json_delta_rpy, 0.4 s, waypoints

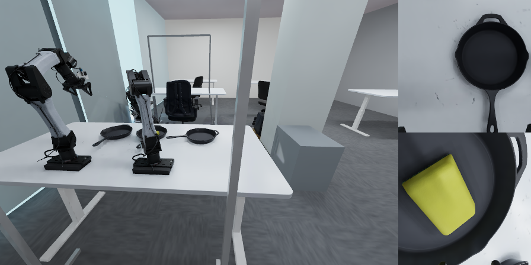R 353 -88 115, 43 -22 -87, 78 -38 49, 36. L 275 279 328, 49 0 -87, 0 -100 0, 94. Camera -650 -505 487, 92 6 -40, 7 -100 0

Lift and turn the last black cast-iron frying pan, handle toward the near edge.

{"right": {"position": {"x": -6.5, "y": -94.6, "z": -15.7}, "rotation": {"roll": 2.8, "pitch": 7.0, "yaw": -29.6}}, "left": {"position": {"x": -0.1, "y": -0.1, "z": 0.1}}}
